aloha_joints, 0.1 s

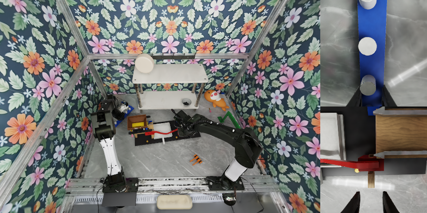R joints 43 98 72 -51 11 35, 290 -86 107, 29 2 -96, 11 -99 2, 33. L joints 13 132 102 -50 12 46, 477 384 18, 20 -14 -97, -56 -83 1, 28. Camera -125 84 908, 63 -1 -78, -2 -100 0
[0.233, 2.306, 1.779, -0.865, 0.203, 0.796, 0.29, 0.747, 1.706, 1.262, -0.881, 0.186, 0.606, 0.35]

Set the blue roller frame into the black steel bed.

[0.233, 2.303, 1.776, -0.855, 0.205, 0.796, 0.13, 0.747, 1.706, 1.262, -0.881, 0.186, 0.606, 0.35]
